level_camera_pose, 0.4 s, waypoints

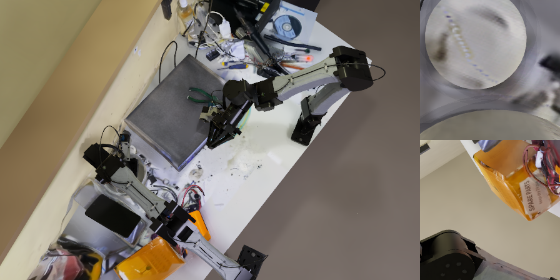R -1 992 293, -60 32 -74, 55 83 -9, 17. L -297 1161 263, 2 95 31, 100 -1 -4, 30. Camera 1198, -1 96 30, 100 1 0
R500748323440532426555583491017 L426790316502595531600499496030

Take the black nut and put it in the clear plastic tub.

R500748323440532426555583491013 L426791316504595530600497496032
